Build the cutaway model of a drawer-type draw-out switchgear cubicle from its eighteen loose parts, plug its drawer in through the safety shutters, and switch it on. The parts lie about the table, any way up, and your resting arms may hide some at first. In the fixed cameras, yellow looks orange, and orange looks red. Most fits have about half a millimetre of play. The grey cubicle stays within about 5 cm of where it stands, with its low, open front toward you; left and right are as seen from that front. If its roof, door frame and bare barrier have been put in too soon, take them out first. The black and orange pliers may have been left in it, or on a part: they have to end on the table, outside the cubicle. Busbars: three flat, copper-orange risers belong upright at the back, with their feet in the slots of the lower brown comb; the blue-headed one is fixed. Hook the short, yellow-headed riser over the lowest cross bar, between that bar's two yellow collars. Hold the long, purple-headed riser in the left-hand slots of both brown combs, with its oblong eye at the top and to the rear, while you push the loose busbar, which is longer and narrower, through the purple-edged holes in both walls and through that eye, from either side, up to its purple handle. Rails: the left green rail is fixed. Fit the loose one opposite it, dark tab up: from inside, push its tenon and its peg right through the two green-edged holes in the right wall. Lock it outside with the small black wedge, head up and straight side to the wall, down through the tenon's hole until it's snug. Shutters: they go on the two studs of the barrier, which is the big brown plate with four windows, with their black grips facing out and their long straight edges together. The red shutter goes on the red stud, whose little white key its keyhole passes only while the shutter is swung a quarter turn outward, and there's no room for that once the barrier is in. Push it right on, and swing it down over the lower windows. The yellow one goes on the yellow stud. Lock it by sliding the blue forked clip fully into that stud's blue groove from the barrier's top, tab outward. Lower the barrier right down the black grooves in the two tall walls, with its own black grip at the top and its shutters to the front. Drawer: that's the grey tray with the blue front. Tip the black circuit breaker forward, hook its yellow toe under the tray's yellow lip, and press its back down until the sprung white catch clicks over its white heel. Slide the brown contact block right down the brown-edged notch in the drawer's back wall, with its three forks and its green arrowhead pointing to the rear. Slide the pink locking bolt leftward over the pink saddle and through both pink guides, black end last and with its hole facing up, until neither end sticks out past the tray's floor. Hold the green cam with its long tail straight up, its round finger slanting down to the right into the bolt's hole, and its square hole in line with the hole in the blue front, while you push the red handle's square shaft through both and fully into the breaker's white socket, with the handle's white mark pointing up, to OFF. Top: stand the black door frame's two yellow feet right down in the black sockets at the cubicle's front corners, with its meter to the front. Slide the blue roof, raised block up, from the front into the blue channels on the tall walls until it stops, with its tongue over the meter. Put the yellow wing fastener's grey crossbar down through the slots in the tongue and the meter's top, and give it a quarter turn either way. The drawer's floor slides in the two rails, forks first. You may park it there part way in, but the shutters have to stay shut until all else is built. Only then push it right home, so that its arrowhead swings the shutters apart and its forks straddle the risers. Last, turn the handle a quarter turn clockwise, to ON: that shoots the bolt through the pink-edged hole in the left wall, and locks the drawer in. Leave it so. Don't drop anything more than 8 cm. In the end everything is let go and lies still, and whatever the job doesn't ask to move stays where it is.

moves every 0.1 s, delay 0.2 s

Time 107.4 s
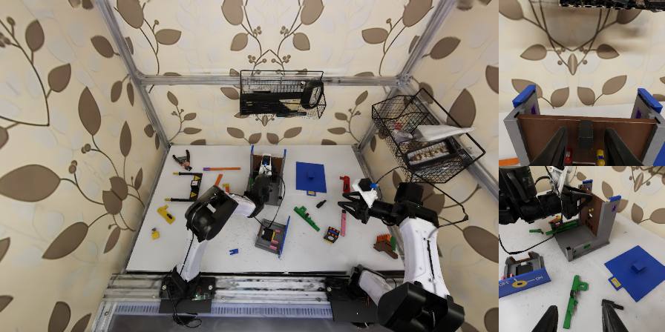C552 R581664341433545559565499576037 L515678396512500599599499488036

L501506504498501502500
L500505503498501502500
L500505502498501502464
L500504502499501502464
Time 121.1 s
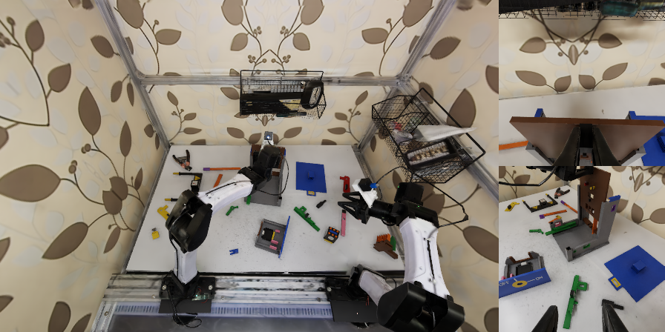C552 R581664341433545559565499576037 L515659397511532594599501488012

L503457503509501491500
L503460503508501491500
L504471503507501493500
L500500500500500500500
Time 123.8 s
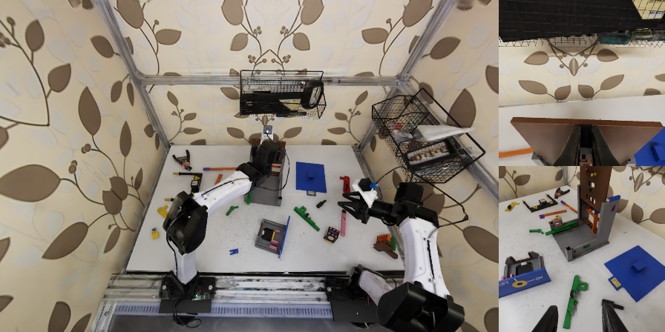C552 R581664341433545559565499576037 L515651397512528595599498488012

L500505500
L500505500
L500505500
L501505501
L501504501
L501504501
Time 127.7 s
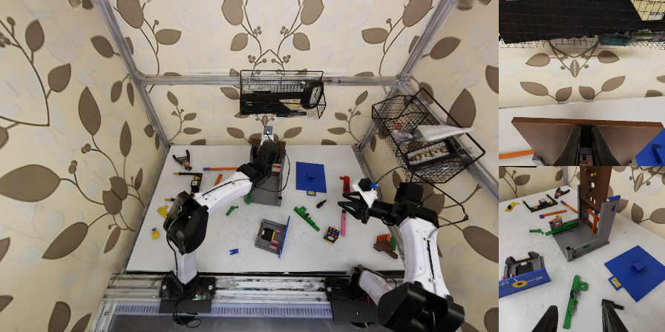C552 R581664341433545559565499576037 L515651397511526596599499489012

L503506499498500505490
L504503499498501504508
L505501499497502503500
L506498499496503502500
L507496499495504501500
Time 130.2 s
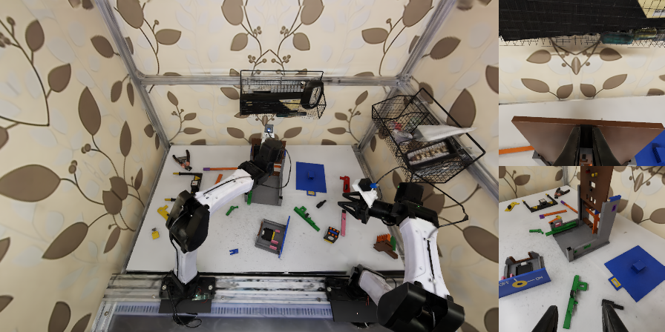C552 R581664341433545559565499576037 L515651398508530595600499492012

L501498498
L500499497500500501500
L500499498
L499499498
L499499499
L499499499
L499499498
L499499499
L498499499
L498499499
L498499499
L498499499
L498499499
L498499499
L498499499
L498499499
L498499499
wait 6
L499499499500500500490
hold
hold
hold
hold
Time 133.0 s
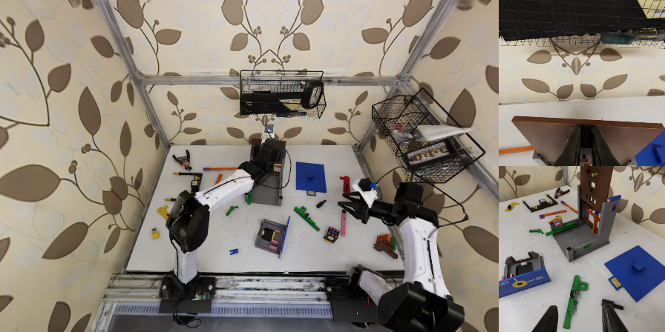C552 R581664341433545559565499576037 L515651398508529595600499492012

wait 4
L502500498500500502490
L505501496501500505490
L505501496501500506490
L504502497501500506490
L504504498501500505490
L503504498500500504490
L503504498500500503490
L502504499500500503490
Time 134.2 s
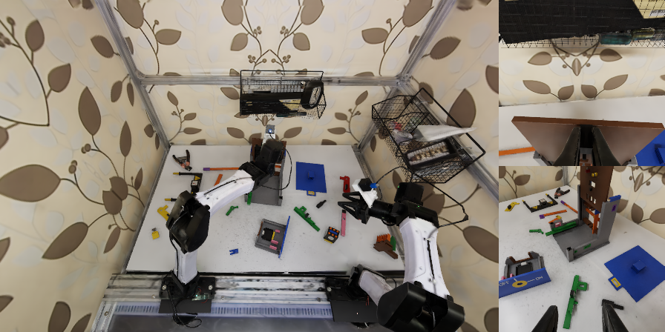C552 R581664341433545559565499576037 L516651397508528596600501492012

L503504499500500503490
L503504499500500503490
L502504499
L502504499
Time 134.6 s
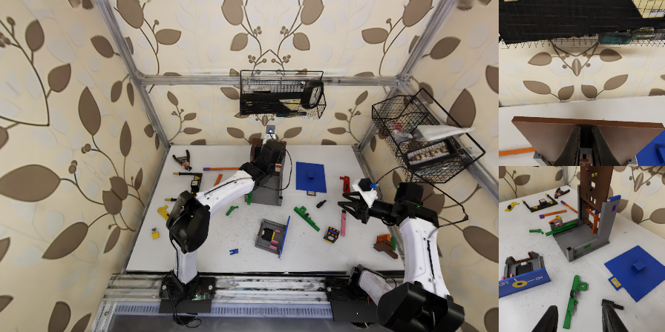C552 R581664341433545559565499576037 L516651397507528596600502492012

L502504499
L502504500
L502504500
L503501500499501500508
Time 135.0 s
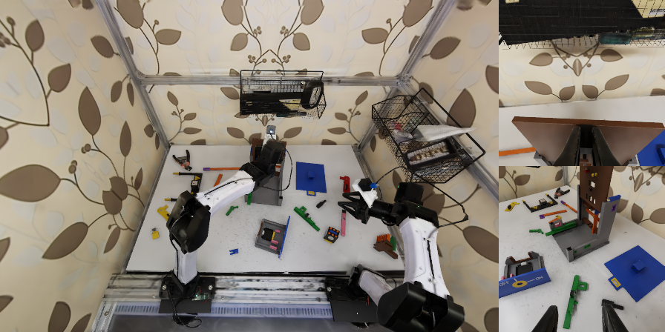C552 R581664341433545559565499576037 L516651397507528596600503492012

L504498501498502500500
L504495501498502499500
L505492501497502497500
L505492502497502497500
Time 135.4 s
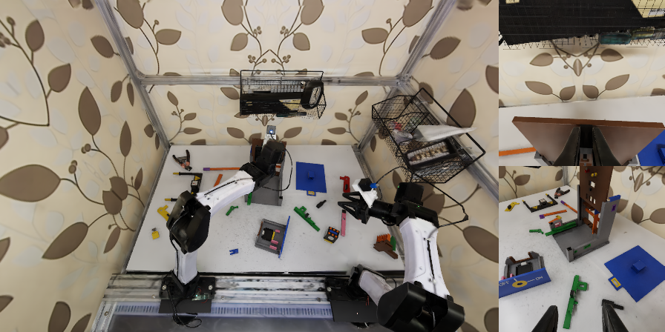C552 R581664341433545559565499576037 L516651397506528596600503492012

L505489502499502496500
L504486502501502495500
L503483502502502495500
L503480502503501494500
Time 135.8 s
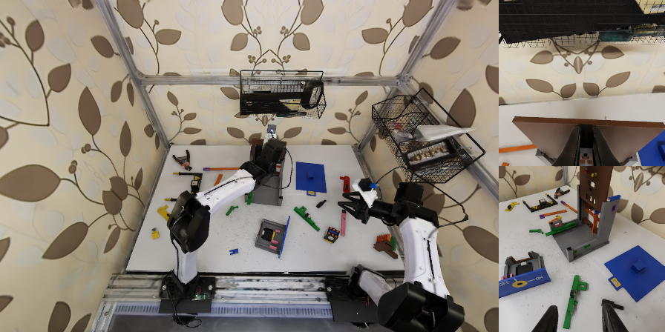C552 R581664341433545559565499576037 L516651397506530595600504493012

L502477502503501494500
L502474502504501493500
L501473502504501493500
L501470502505500492500
L501467502506500491500
L500464502507500491500
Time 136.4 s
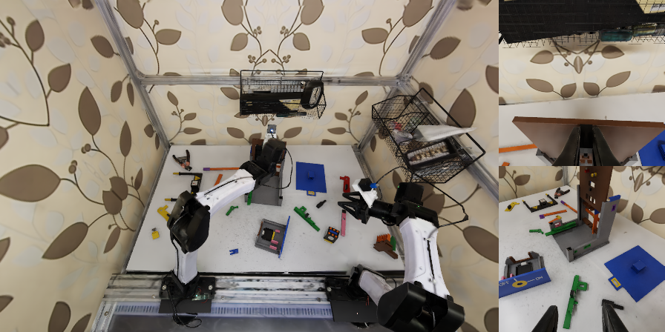C552 R581664341433545559565499576037 L516651397506531595600504493012

L500461502508500490500
L500458502508500490500
L499456502509499489500
L499453502509499489500
L499450501509499489500
L499449501509499489500
L499448502510499489500
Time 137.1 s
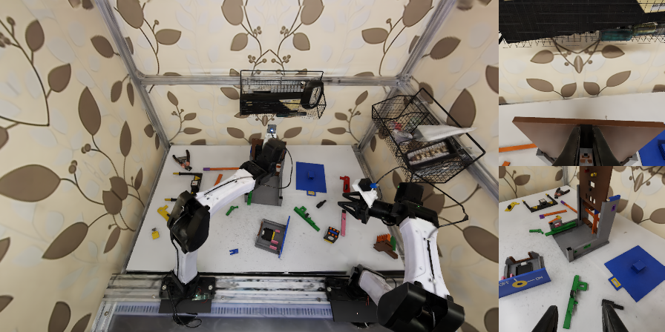C552 R581664341433545559565499576037 L516651397505531595600505493012

L500446502510500488500
L501445503511500488500
L502444503511500488500
L504447504510501488500
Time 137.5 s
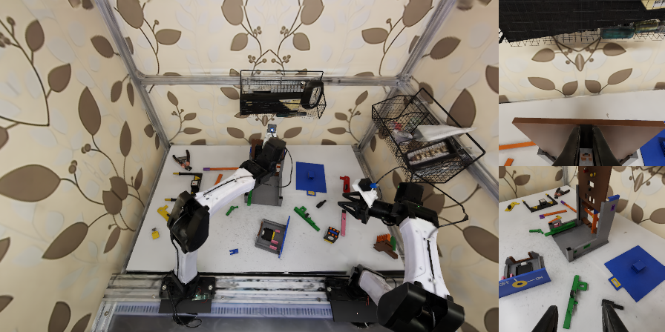C552 R581664341433545559565499576037 L515651396504533594600506493012

L505449504509501489500
L507450504509502489500
L508451503509503489500
L507451503509503488500
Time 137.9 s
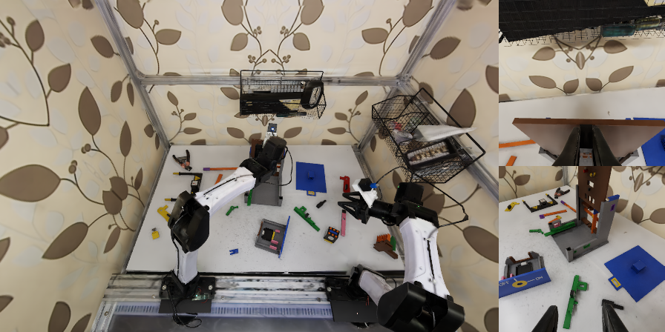C552 R581664341433545559565499576037 L515651396504536593599508493012

L507452504508504488500
L504451505508503487500
L502450506508503487500
L500450506508503486500
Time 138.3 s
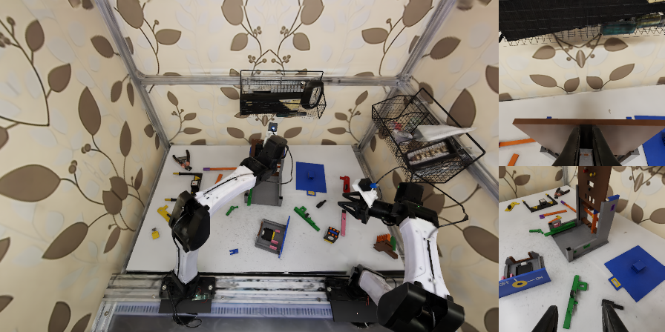C552 R581664341433545559565499576037 L515650396503537593599509493012

L499450506508502486500
L498449505508502485500
L500449505508502486500
L501449506508502487500
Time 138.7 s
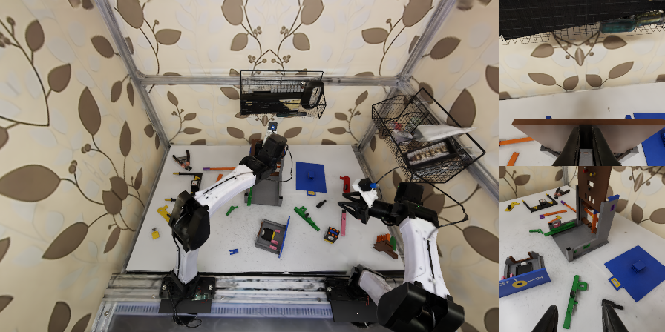C552 R581664341433545559565499576037 L515650396504539592599508492012

L502446505509502487500
L502444506510502486500
L502442506511502486500
L502441506511502486500
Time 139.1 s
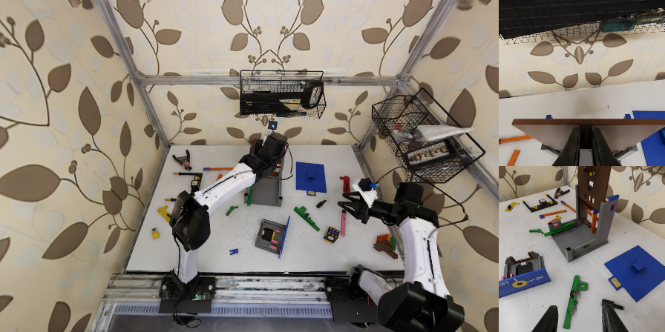C552 R581664341433545559565499576037 L515650396505541591599508491012

L502443505511501488500
L502458502509501492500
L500471501506501494500
L499476502505501493500
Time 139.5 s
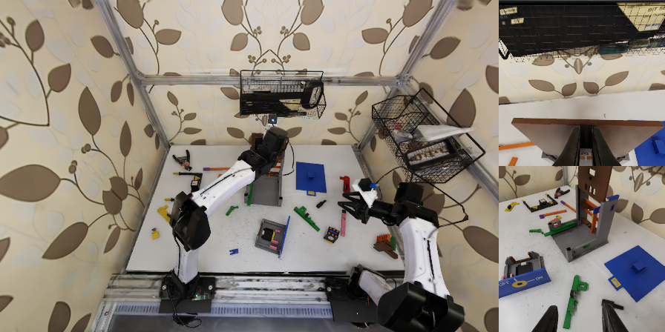C552 R581664341433545559565499576037 L516642397506536593600505492012

L498476503505501493500
L498476503505501493500
L498476503505501493500
L498476503505501493500
L500477502504501493500
L501478501504502493500
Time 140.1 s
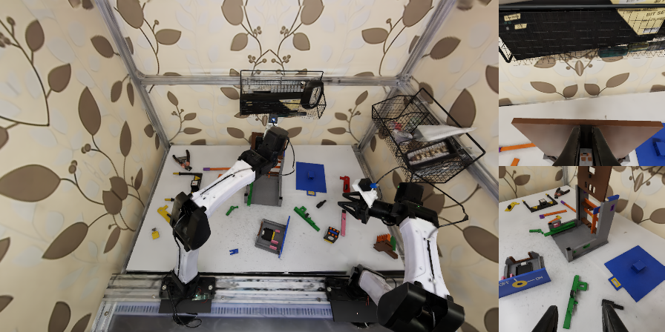C552 R581664341433545559565499576037 L516641397505535593600506492012

L501485501503502494500
L501497501500502497500
L503506501
L504512501497502501500
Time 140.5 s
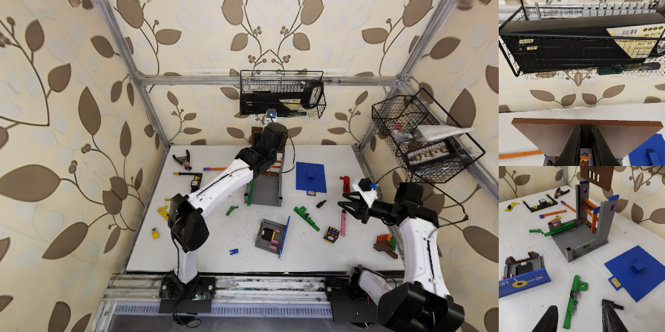C552 R581664341433545559565499576037 L515633397507529596600500493012

L504512501497501501500
L503511501497501502500
L502511501498500502500
L501510501498500502500
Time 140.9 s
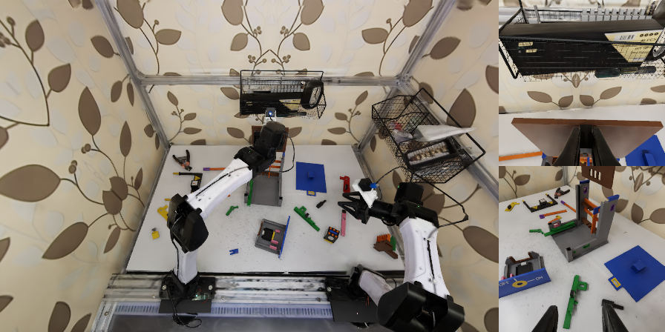C552 R581664341433545559565499576037 L515633397509529595600498491012

L501510501
L501509501
L501509501
L501509501
L501508501
L501507501
L500505500
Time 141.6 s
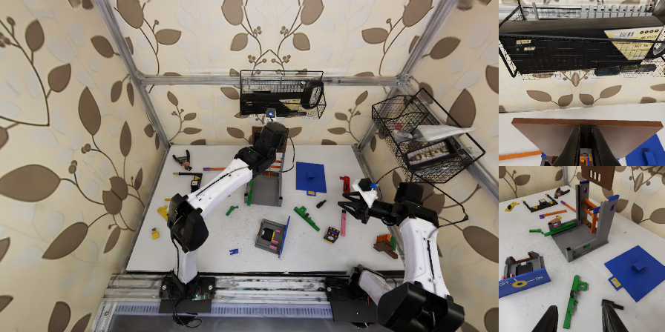C552 R581664341433545559565499576037 L516634397509530595600499491012

L500502500
hold
hold
hold
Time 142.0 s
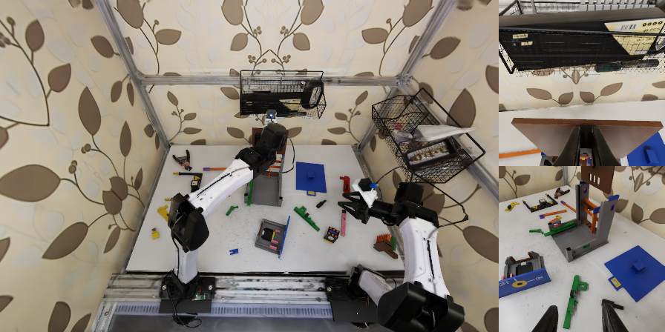C552 R581664341433545559565499576037 L516636397509531595600500491012

L500498500500500500490
hold
hold
L500498500
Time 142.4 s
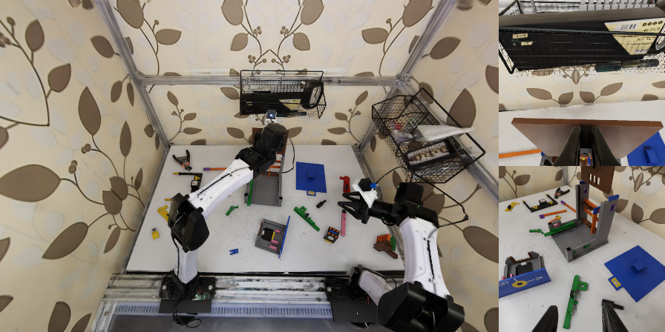C552 R581664341433545559565499576037 L516636397509531595600500491012

L500497500
L500497500
L500497500
L500497500
L500497500
L500497500
L500497500
L500498500
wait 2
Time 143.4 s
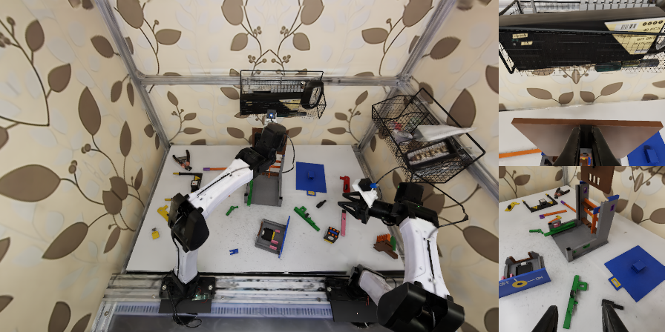C552 R581664341433545559565499576037 L516636397509531595600500491012

hold
L499497494
L497494489499499500490
L492491478497499501490
L486487469496498502490
L475492473494498505490
L462499482492498508490
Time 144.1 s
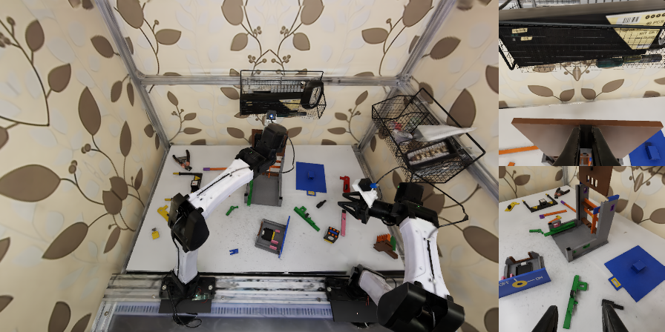C552 R581664341433545559565499576037 L515637395508535593600502491012

L456511491490497511490
L453526496486497513490
L456533495484499515490
L459533492483501514490
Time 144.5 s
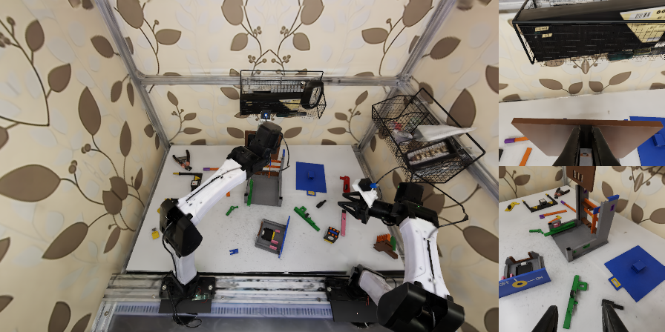C552 R581664341433545559565499576037 L506636392502541591600508494012

L459530489483502513490
L458527486483502511490
L457526484483502511490
L457525480482502510490
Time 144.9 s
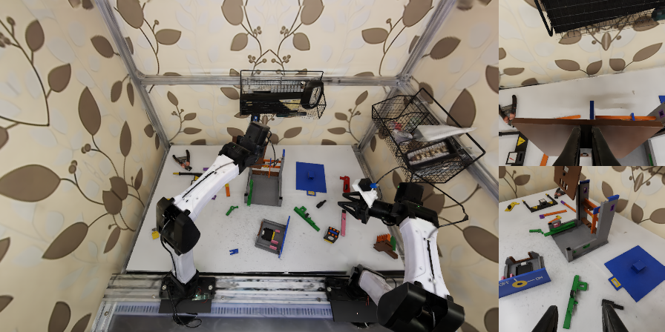C552 R581664341433545559565499576037 L494646393494556583598519494012

L458525478482502509490
L459526476481502509490
L459525473480502508490
L459525470480502507490
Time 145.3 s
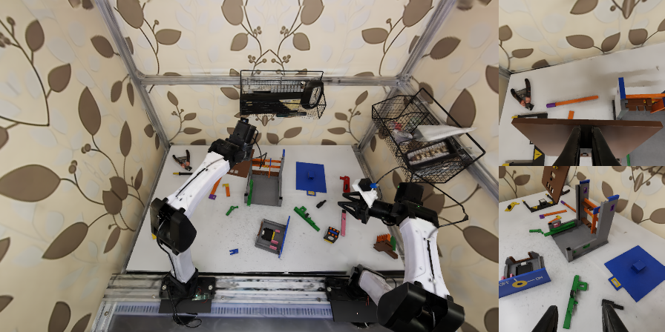C552 R581664341433545559565499576037 L481652391488568573596526492012

L460524468480501507490
L461523464479501506490
L462521462479501505490
L463521461479501504490
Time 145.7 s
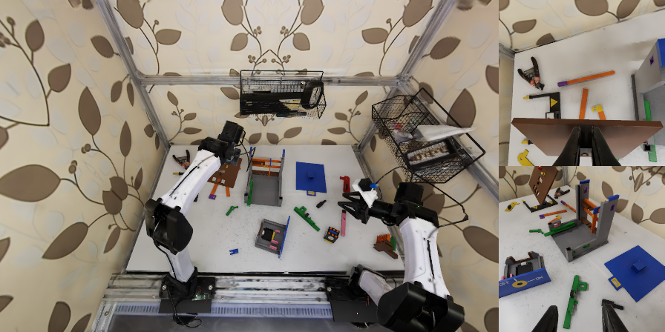C552 R581664341433545559565499576037 L469659387483578560595530488012

L464523458478501503490
L466525457476501502490
L471524459478501501490
L476530463477500500490
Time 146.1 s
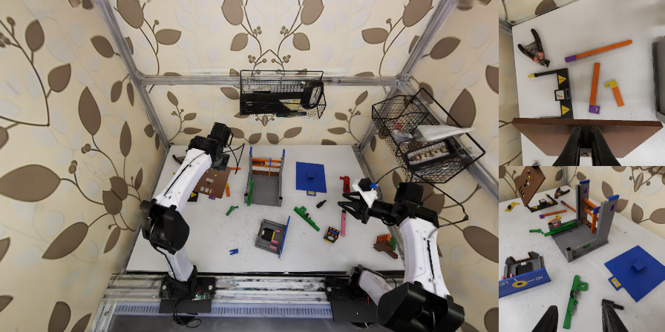C552 R581664341433545559565499576037 L458665380479587544594530485012

L480538466476500499490
L484538470477500499490
L486546473475500498490
L489552474474499498490
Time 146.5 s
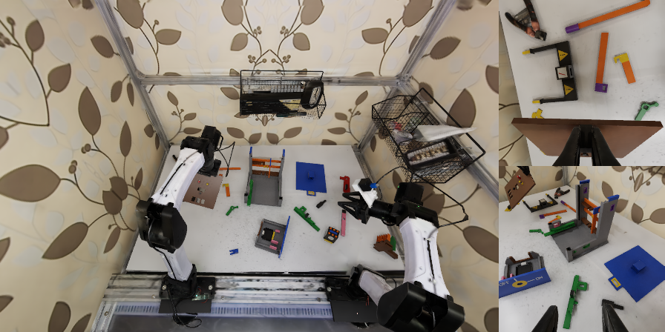C552 R581664341433545559565499576037 L451672375479593529595527483012

L490552474475499497490
L490552471474498497490
L489550469475498496490
L490546469476497496490
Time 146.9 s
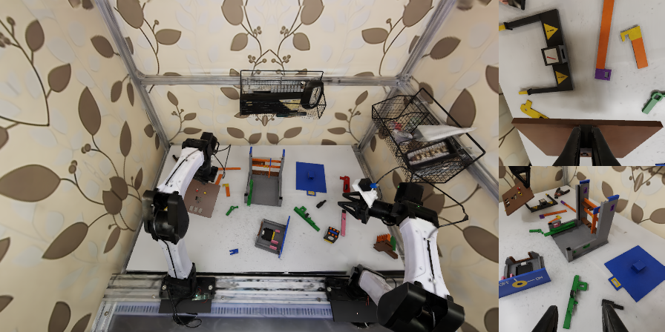C552 R581664341433545559565499576037 L447686373481598511596521481012

L491544466475497495490
L493539466477497495490
L494535464477497495490
L495529465479498496490
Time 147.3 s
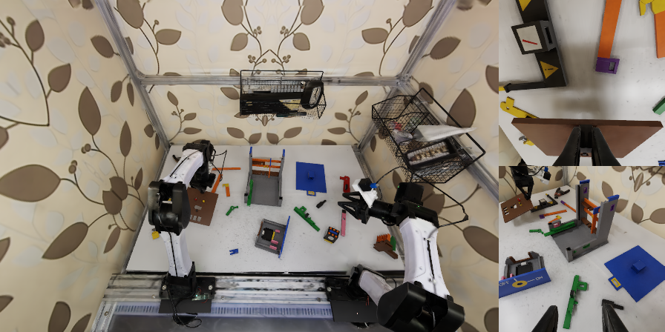C552 R581664341433545559565499576037 L443699370484599494597515482012

L496523467481498496490
L497519467482498496490
L498516467483498496490
L498514467484498496490
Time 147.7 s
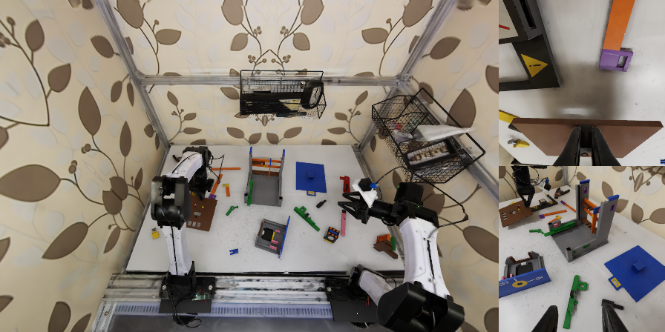C552 R581664341433545559565499576037 L441706368487598484598510484012

L499513467484499497490
L499512468484499497490
L499512469484499497490
L499512469484499497490
